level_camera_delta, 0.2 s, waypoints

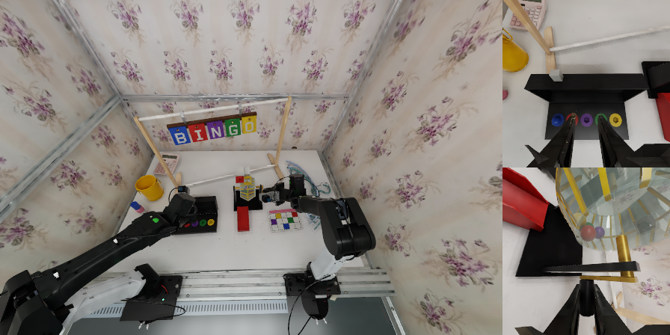R 81 710 439, -73 50 48, -6 -73 68, 18. L -267 667 316, -6 77 64, 100 2 8, 32. Camera 791, 1 77 64, 100 -1 0

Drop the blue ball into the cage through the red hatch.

R500502499499501501495 L481508490503504499499
